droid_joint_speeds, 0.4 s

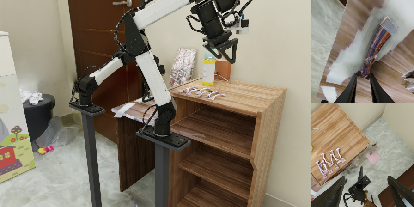R joints -57 66 93 -90 -8 -16, 135 -416 394, 37 -31 -88, -64 -77 0, 94. L joints -3 154 129 -68 0 -36, 493 225 21, -5 0 -100, 55 -83 -3, 29. Camera -644 -741 523, 73 59 -35, 63 -77 0

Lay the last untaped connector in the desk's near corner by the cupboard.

[0.00, 0.00, 0.00, 0.00, 0.00, 0.00, 0.00, 0.00, 0.02, 0.04, -0.02, 0.01, 0.00, 0.74]
